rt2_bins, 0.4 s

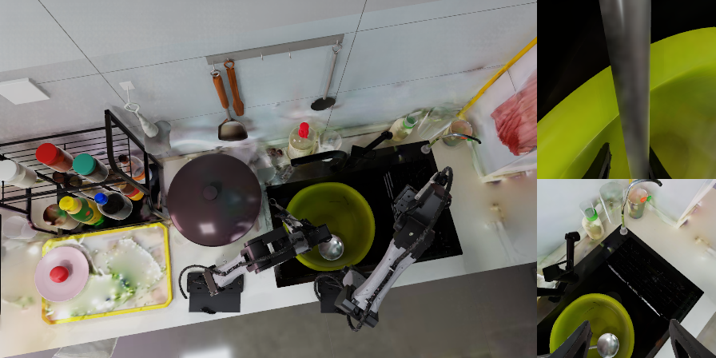R 237 -395 330, 52 -36 -77, -58 -82 0, 71. L 221 -77 -105, 49 4 -87, 61 -72 31, 31. Camera -4 11 1423, 26 2 -97, 0 -100 -2

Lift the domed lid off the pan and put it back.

0 128 128 128 128 128 128 58 117 129 163 126 124 126 168
